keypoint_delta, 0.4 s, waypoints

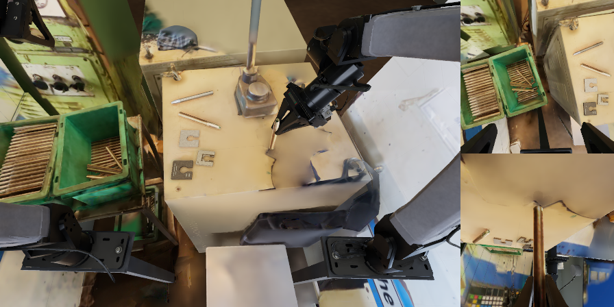R 116 428 334, -61 77 -19, 36 6 -93, 13. L -343 226 357, 5 89 45, 100 -3 -4, 92. Camera 535, 1 85 53, 100 -1 0

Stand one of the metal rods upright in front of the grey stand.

R502504498487484477477480501 L500500500
